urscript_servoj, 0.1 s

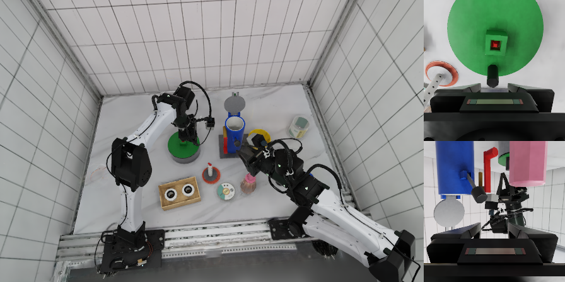R joints 40 42 31 -4 0 -1, 239 -108 243, 74 62 -26, -64 77 0, 41. L joints -26 122 111 -71 14 62, 380 68 121, 1 -28 -96, 100 0 1, 41. Camera -121 13 933, 50 -2 -86, -7 -100 -2
servoj([0.6931, 0.7295, 0.5430, -0.0753, 0.0022, -0.0097]) # right
rq_move(145) # right
servoj([-0.4608, 2.1300, 1.9386, -1.2387, 0.2475, 1.0897]) # left
rq_move(145) # left

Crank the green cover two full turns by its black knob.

servoj([-0.4595, 2.1326, 1.8937, -1.1893, 0.2428, 1.0918]) # left
rq_move(147) # left
